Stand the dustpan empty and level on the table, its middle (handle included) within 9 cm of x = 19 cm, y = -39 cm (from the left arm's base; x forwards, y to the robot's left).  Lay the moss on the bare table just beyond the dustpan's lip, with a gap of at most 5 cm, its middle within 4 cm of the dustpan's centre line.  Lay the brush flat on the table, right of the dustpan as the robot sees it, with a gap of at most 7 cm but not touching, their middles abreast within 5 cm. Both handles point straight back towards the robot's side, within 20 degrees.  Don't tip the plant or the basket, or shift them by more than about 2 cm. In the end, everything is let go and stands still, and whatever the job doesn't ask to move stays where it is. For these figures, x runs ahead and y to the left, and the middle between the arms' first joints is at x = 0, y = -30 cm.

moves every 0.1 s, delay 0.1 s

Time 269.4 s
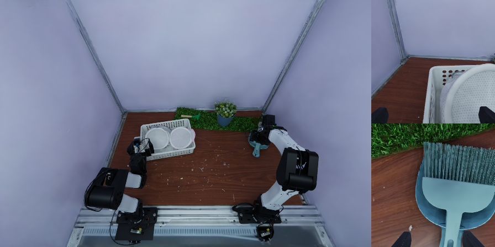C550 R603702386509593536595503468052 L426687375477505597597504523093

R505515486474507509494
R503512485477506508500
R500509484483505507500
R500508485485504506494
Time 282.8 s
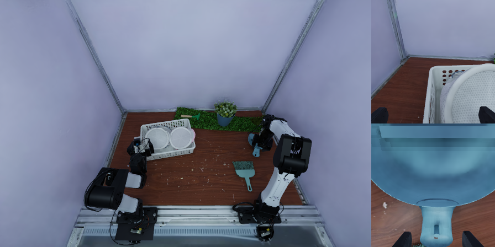C550 R604711374498600498591501458054 L426687375477505597597504523093

R501517499
R500516499
R500515500
R500512499
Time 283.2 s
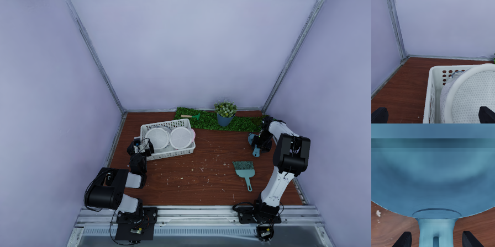C550 R604715374498600498591501458054 L426687375477505597597504523093

R500513499
R500513498
R500512498
R500510498
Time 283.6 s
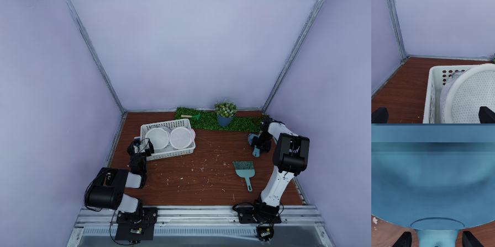C550 R604718375498600498591501458054 L426687375477505597597504523093

R500507498
R500506497500499500494
R500506497499499500494
R499506496499499500488
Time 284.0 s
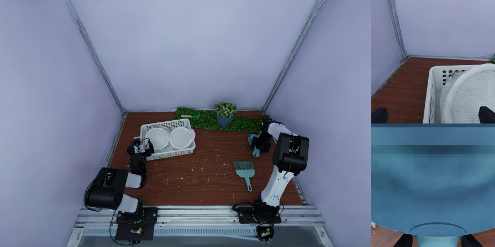C550 R604719375499600499591501458050 L426687375477505597597504523093

R499504497499500500488
R500503498500500500488
R500501500500500500488
R500500500500500500488
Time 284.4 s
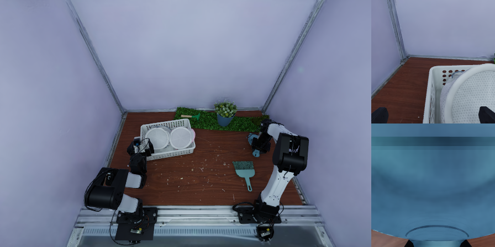C550 R604720374498600498591501458033 L426687375477505597597504523093

R500499500500500500488
R500499500500500500488
R500499500500500500494
R500499500500500500494
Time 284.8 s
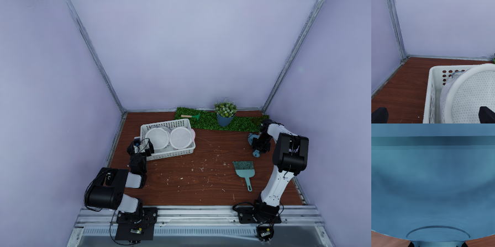C550 R604720374498600498591501458030 L426687375477505597597504523093

R500499500500500500494
R500499500500500500504
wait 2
R500491501
R500483500
R489467493
R479452486
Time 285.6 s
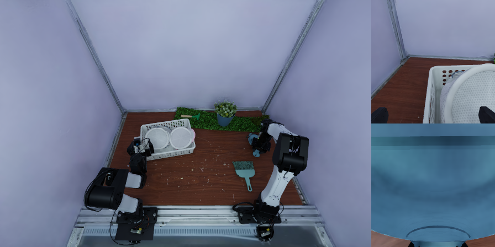C550 R604718373498600496591500458030 L426687375477505597597504523093

R470455478502497500500
R462464475503495500500
R461481471501494500500
R462493468499494500500
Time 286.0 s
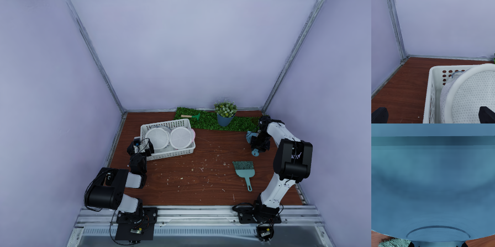C550 R596708368499600499593501463030 L426687375477505597597504523093

R463496471500494500500
R464494473502494500500
R464493475503495500500
R464494476504495500500
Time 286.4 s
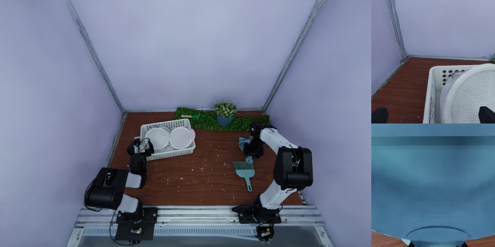C550 R584708357499600494596499472030 L426687375477505597597504523093

R464495477504495501500
R464496477504495501500
R463495477504496501500
R463496477504496501500
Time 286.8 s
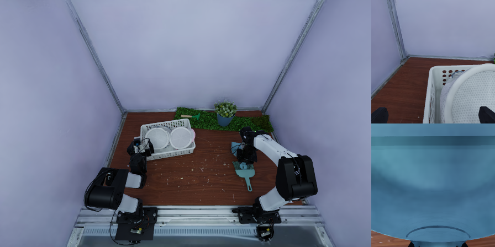C550 R572708347500600495598499481030 L426687375477505597597504523093

R463496477503496501500
R464497476503497501500
R464497476503497501500
R465497475503497502500
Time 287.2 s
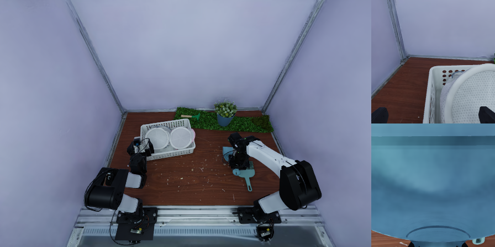C550 R561708339501600496600498491030 L426687375477505597597504523093

R464497475503497502500
R464498475502498502500
R464501475502497502500
R467504477502498502500
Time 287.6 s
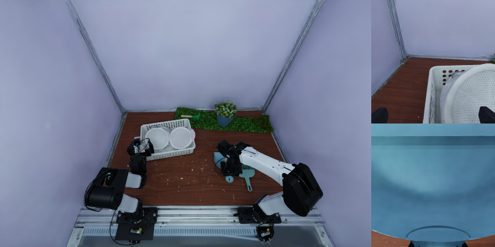C550 R549709330502600496600498500030 L426687375477505597597504523093

R471506480502499502500
R479505487
R488511494501502502500
R494516498501503501500
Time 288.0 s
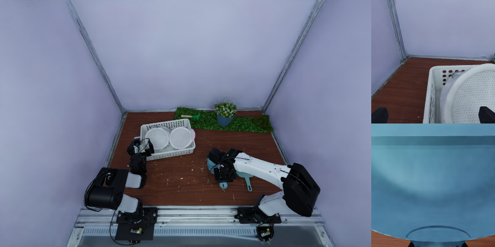C550 R541710323501600497600499504030 L426687375477505597597504523093

R496518498
R495515499
R494511501502501502500
R494510501502501502500
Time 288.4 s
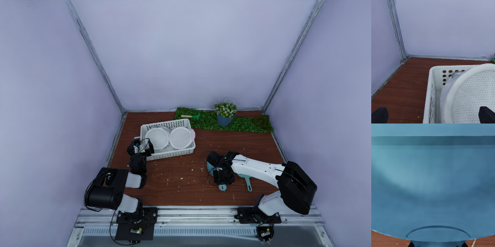C550 R541715322502600496600498503030 L426687375477505597597504523093

R495509501
R496509500
R497509500
R497508500
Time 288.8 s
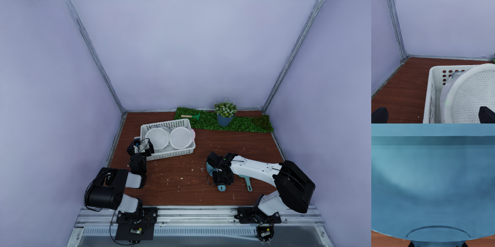C550 R540718323501600497600499503030 L426687375477505597597504523093

R497505500
R497502500
R497501500501501501529
R497501499501501501529
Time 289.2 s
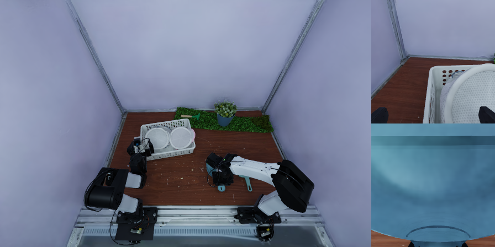C550 R540719323501600497600500503040 L426687375477505597597504523093

R498501499500500501518
hold
hold
hold
